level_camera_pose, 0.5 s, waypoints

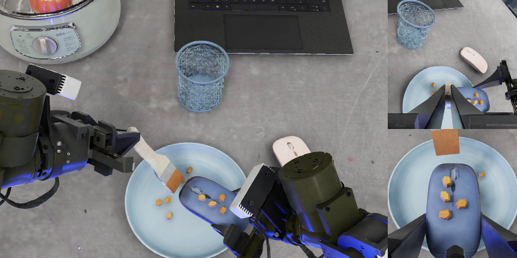R 72 664 250, -61 71 36, 52 0 86, 56. L -62 531 297, 67 57 48, 74 -41 -53, 4. Camera 727, 3 86 51, 100 -3 0
R518666313439571536552500586056 L485633324567557548574459447004

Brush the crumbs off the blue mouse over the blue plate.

R518666313440571536552500586044 L499629315567557549574458447000
